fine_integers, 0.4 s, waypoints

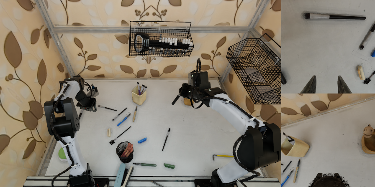R 436 -177 216, 70 26 -67, -2 -92 -38, 19. L 391 349 91, 5 -21 -98, -27 -94 19, 33. Camera -141 44 857, 66 1 -75, 1 -100 -1
43598,-17690,21630,-25743,2303,-10417,1885,39135,34868,9136,29045,-3972,1125,3314

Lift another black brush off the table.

45121,-26582,22380,-29406,5440,-11796,0,40917,45565,7310,31483,-1481,40,3398
